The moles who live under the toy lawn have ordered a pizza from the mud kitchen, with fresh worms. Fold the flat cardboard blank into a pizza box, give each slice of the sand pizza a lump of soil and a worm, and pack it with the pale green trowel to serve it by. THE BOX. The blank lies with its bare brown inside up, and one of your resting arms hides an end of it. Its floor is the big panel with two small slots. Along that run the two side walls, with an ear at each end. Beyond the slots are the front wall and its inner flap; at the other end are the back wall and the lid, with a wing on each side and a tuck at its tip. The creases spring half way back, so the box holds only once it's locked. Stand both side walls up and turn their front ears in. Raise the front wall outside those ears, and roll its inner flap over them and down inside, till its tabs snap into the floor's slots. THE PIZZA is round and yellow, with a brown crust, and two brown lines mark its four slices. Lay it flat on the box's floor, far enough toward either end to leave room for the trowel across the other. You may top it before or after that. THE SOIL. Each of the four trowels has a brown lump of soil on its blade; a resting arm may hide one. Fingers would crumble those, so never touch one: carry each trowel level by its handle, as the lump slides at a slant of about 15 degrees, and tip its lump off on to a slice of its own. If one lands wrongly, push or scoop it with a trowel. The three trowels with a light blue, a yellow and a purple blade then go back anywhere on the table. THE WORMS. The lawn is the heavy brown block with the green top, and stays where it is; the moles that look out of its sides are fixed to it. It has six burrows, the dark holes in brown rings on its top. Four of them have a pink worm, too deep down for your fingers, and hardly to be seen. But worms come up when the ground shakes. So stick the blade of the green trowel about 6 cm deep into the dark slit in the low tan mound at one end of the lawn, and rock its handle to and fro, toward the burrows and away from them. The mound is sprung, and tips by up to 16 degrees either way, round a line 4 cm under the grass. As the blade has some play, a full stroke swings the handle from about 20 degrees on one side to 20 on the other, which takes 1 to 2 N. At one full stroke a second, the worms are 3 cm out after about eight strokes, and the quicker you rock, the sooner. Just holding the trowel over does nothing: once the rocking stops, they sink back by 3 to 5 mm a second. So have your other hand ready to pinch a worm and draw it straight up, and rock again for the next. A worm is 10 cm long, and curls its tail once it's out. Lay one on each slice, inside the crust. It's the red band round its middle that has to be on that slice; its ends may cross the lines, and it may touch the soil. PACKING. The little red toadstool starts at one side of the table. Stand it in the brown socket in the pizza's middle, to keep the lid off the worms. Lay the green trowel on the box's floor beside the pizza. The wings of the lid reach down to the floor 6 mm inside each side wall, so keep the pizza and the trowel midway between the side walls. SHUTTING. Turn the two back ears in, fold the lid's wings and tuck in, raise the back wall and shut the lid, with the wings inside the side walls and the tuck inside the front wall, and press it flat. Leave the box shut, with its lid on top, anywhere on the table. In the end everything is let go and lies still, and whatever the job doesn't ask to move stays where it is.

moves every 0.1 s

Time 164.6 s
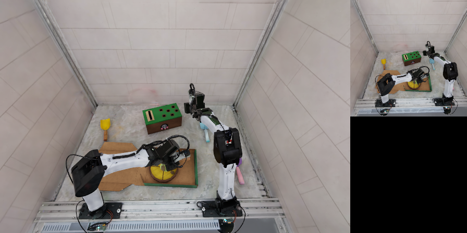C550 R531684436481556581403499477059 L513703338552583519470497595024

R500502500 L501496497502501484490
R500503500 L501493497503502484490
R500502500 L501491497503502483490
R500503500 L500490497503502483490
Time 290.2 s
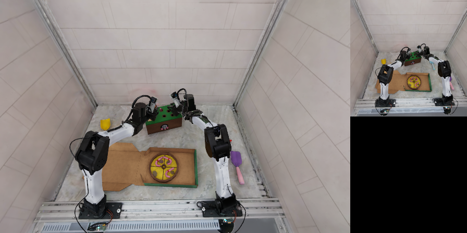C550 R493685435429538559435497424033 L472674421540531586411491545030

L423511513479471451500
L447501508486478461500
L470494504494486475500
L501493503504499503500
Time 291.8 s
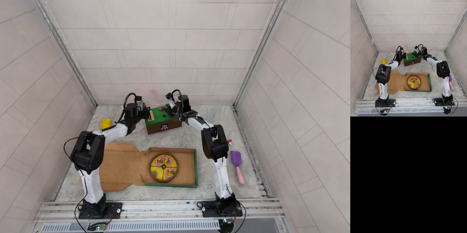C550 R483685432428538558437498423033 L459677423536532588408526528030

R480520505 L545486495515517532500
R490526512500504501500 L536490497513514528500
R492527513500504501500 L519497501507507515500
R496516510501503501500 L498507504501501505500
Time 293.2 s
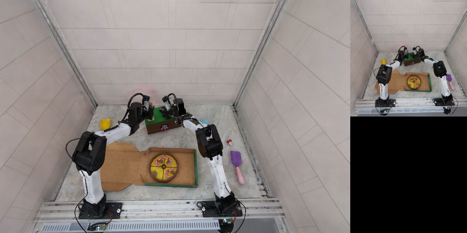C550 R479693435429537560434497425033 L468673421539530587408505540030

R498503500 L499509503
R499503499 L499509503
R498503499 L499509503
R498503499500499499495 L499508503
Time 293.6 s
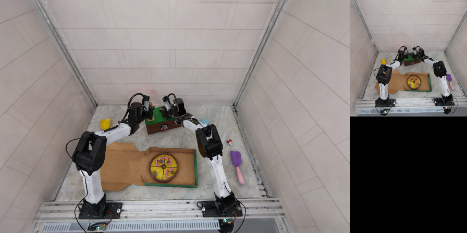C550 R479693435429537560434497425033 L468673422539531587408504540030

R498503499500499499495 L499508503
R498503499500499500492 L499506503
R498503498499499500492 L499504503
R498503498499499499492 L499503503
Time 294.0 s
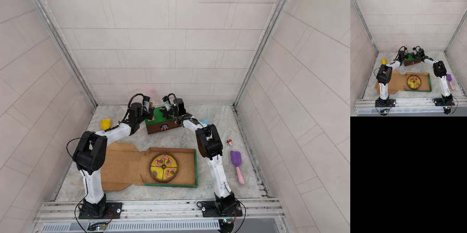C550 R479693435429537561434497425022 L468675422539531587408504540030

R499503498499499499492 L499502503
R499503498499500499492 L499502502
R499503498499500499492 L499502502
R500503499499500499494 L499502502
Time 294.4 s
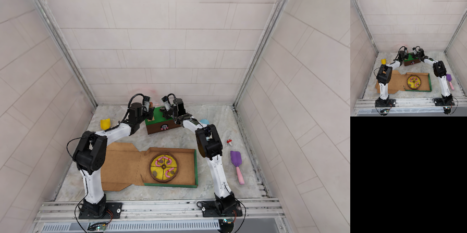C550 R478693435429537560435497424012 L468675422539532587408504540030

R501503500499500499495 L499502502
R501503500499500499495 L499502502
R501503500499500499495 L499502502
R501503500499500499506 L499502502
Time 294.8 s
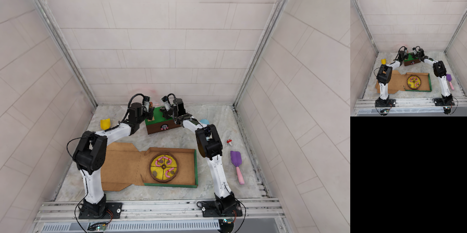C550 R478693435429537560435497424011 L467675422539532587408504540030

R501503500 L499501502
R501503500
R501503500 L500498501
R501494500 L500498501
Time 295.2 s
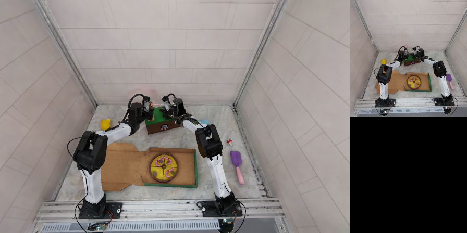C550 R478693435429537560435497424011 L467676422539532586408504539030

R501485500 L500498501
R501473500 L500498501
R501463500 L500498501
R501451499 L500498501
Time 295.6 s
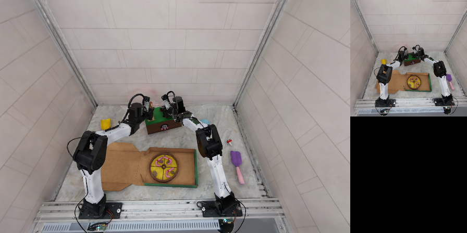C550 R478691435430540558435495425011 L467676422539532586408504539030

R501441499503500501500 L500498501
R502432499504500501500 L500498501
R502426498505500502500 L500498501
R503424496505500502500
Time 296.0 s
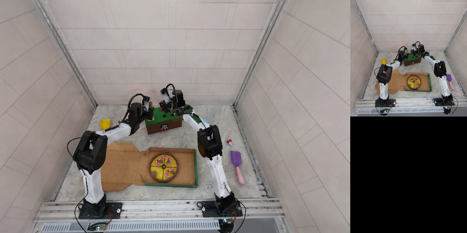C550 R477678437430540559434495425012 L467676422538532587408504539030

R504428494504500501500
R514437480495503498500
R525450467485506495500
R535476449474509491500
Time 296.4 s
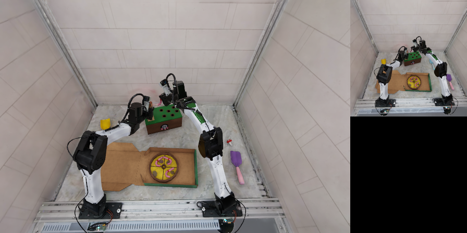C550 R480663434432544559432493427012 L467675422538532587408504539030

R540486437469512490500
R543496426468514488500
R545505421468515486500
R543520418468515485500
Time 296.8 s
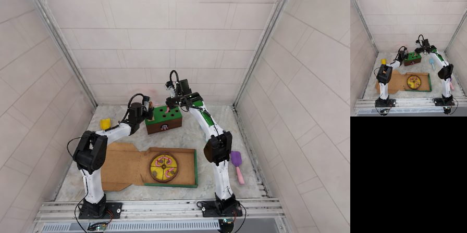C550 R493664415446567551422482440012 L467675422538532587408504539030

R540528418469514484500
R539534418472514483500
R540532420475513483500
R540529422479513483500
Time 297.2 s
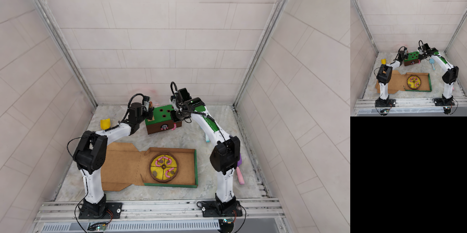C550 R505678391465588533412482456012 L467675422538532587408504539030

R539525425483512484500
R537526428486512484500
R536528429487511484500
R533534433488511484500
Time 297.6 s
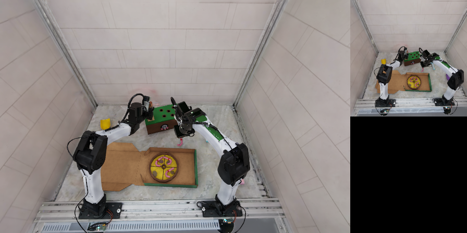C550 R515689369483596520406491467012 L467675422538532587408504539030

R531538436489511484500
R523525456493508489500
R515509475498506494500
R509501491500504497500
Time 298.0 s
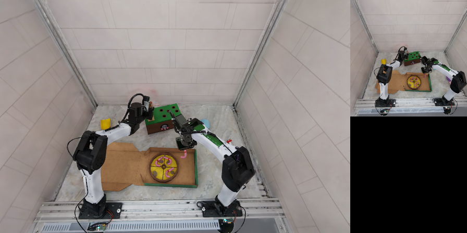C550 R521698357495599512404499474012 L467675422538532587408504539030

R508504493499502497500
R507504492498501497500
R507504491498501497500
R507504491498501497500
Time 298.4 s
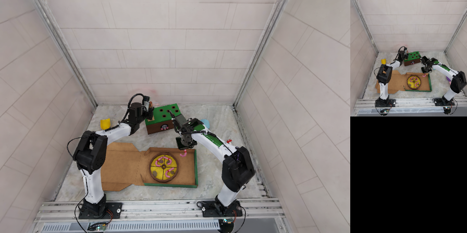C550 R521698357496599513403499475012 L467675422538532587408504539030

R507504491497501497500
R506504491497500498500
R506504491497500498500
R506503490497500498500
R506503490498500498500
R506503491498500498500
R506503491497500498500
R506503490497500498500
R506503490497500498500
R506503490497500498500
R506503490497500498500
R506503490497500498500
R506503491498500498500
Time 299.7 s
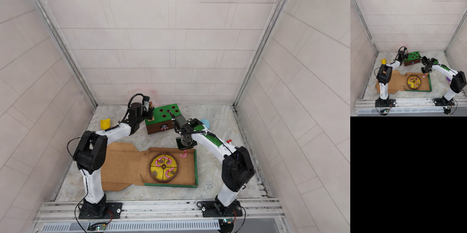C550 R522699357497599512403500475012 L467675422538532587408504539030

R504501493
R503498495
R502496497
R502496497
R502496497
R502496497
R502496497
R502496497
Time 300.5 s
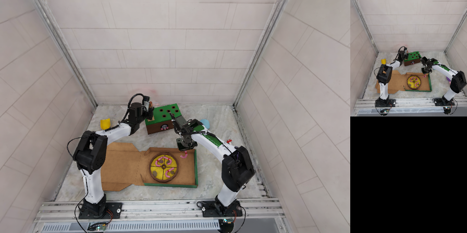C550 R523700356498599511403501475012 L467675422538532587408504539030

R502496497
R501497498
R501498499
hold
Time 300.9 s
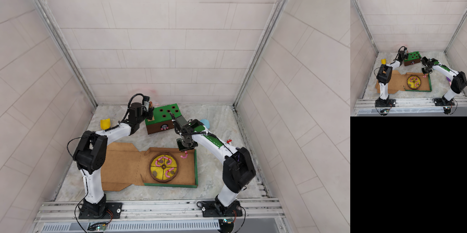C550 R523699355498599512403501475012 L467675422538532587408504539030

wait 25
R486503494499490500500 L504500501502508497508
R473506488499480500500 L507500502504517494508
R461509483499471500500 L509501501506524492505
R456511483499467500500 L509502500507528492500
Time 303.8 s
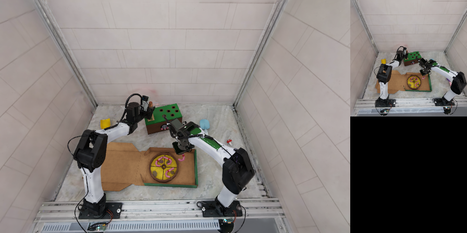C550 R516700351497599511409502458012 L467675424551526582414507551038

R456514485498466500500 L512500495508530491500
R454514487499466500500 L515497491509532490500
R451511488500466502500 L514492488510533490500
R449509488500465503500 L512489487510534490500
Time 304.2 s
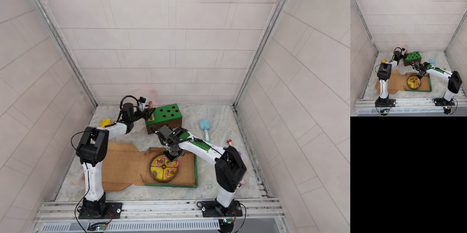C550 R503704345496600508428503430012 L469677423573516566432511572038

R449509488500465503500 L508487484510534490500
R449510487499465503500 L505489482510534489500
R450511486499464503500 L502492480508530490500
R450511485499464503500 L499495480506527492500
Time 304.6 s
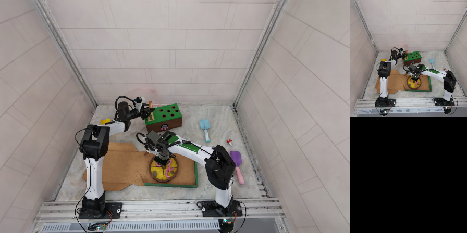C550 R488706340493600506456502410012 L468675420590502544456508589038

R457514487499469503500 L495496481503519495500
R464517490499475503500 L492495484502513497500
R476522495499484503500 L494496488500508498500
R483525499499490502500 L497500492499505499500
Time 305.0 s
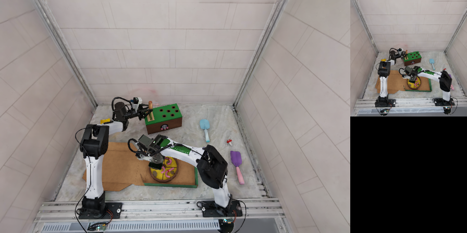C550 R479710337491600504477502403012 L466673417594498533467506594038

R488528501498494502500 L499502494498503499500
R491533499498496501500 L499504496497502499500
R493536498497497501500 L499505497497501500500
R493535499497498501500 L499506497496501500500
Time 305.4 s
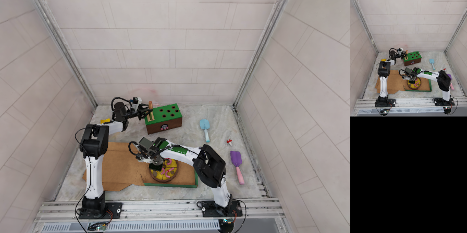C550 R478717337491600504479502402012 L467673416595497531469505595038

R491526499498498502500 L499506498496501500500
R491518500498498502500 L499506498496501500500
R492512499498498502500 L499506498496501500500
R493511498498498501500 L499506498496501500500
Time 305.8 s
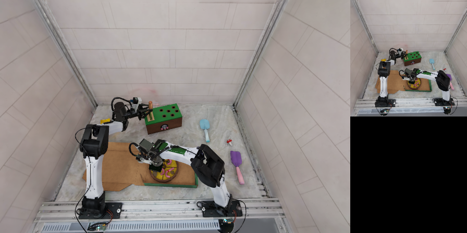C550 R477720337490599505479503402012 L467673416595497531469505595038

R494511498497498501500 L499506498496501500500
R495511497497498500500 L499506498496501500500
R495511497497498500500 L498506499497500500500
R496511497497498500500 L498506499497500500500
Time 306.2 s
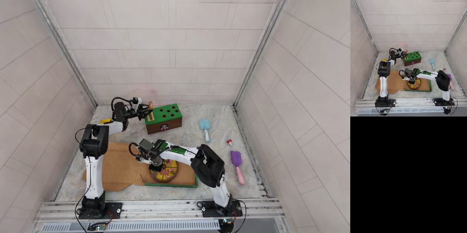C550 R477720337489599505479503402012 L467673416595497530470506595038

R496511497497498500500 L498506499
R496511497497498500500 L498505499
R496511497497498500500 L498506500
R496511497497498500500 L498506500
R496510497497498500500 L498506500
R497506498 L498506500
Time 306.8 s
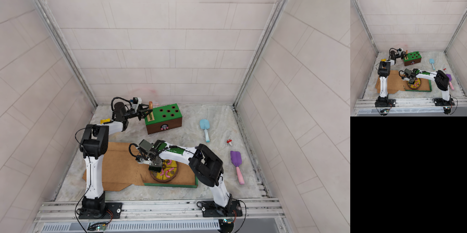C550 R476722337490599503481501402012 L467673416595497530470506595038

R498502499 L498505500
R498502499 L499505500
R498502499 L499505500
R498502499 L500505499
R498502499 L500505499
R498502499 L500505499
R498502499 L500505499
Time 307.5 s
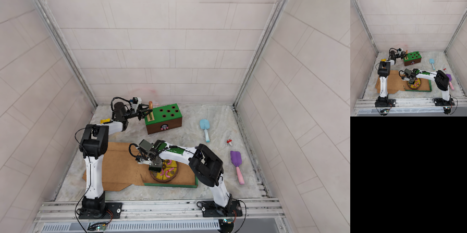C550 R476722337490599503482501402012 L466673416595497530470506595038

R498502499 L500505499
R498502499 L500504500
R498502499 L500502500
R498501499
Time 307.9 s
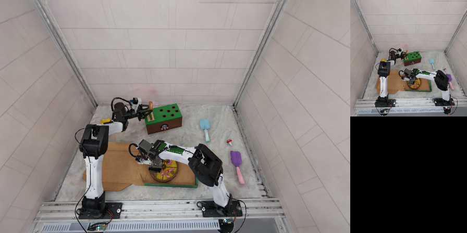C550 R476722337490599503482501402012 L466674416595498530470507595038

hold
hold
hold
hold
R499500499500500501523 L500500500500500500462
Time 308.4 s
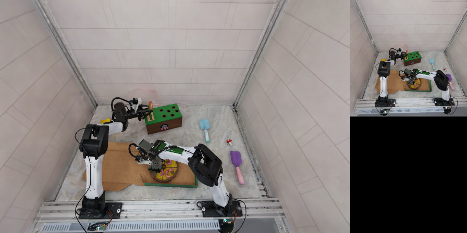C550 R476722336489599502482500402016 L466674416595498530470508595032

R500500499500500500523 L500500500500500500462
R502499501501501499514 L500500500500500500476
R504496502 L500500500500500500476
R505494503503501499500 L500500500500500500476
